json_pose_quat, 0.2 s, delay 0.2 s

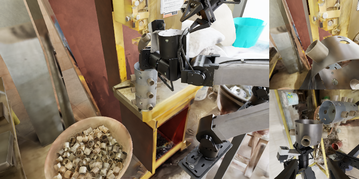R 260 51 384, 28 77 -58, -17 -55 -82, 55. L 298 223 322, 96 -26 -8, -27 -96 -13, 5. Camera -134 585 568, 66 -47 -59, -61 -79 -5
{"right": {"position": [0.260, 0.051, 0.384], "rotation": [0.452, -0.876, 0.144, -0.087], "gripper": 0.055}, "left": {"position": [0.298, 0.223, 0.322], "rotation": [0.045, 0.721, -0.143, 0.677], "gripper": 0.005}}

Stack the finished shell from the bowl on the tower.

{"right": {"gripper": 0.056}, "left": {"position": [0.300, 0.202, 0.341], "rotation": [0.041, 0.665, -0.161, 0.728], "gripper": 0.000}}
